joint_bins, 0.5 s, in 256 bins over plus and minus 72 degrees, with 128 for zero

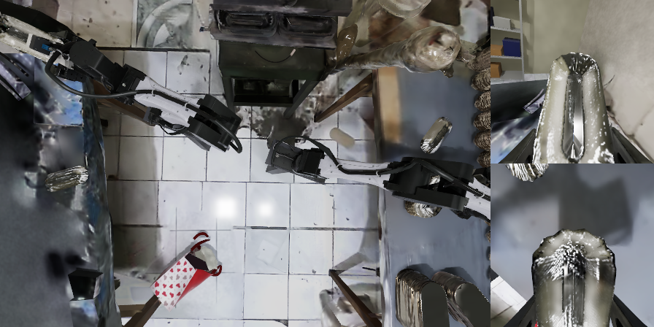R joints -88 127 113 -73 -11 -69, 51 -673 92, 21 -5 -98, -31 -95 -2, 67. L joints 83 35 18 13 -3 -12, 29 527 242, 7 100 -6, 98 -6 21, 67. Camera -122 -42 860, 7 0 -100, 34 -94 3

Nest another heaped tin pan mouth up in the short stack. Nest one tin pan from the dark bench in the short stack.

128 128 128 128 128 128 72 128 128 128 128 129 128 74
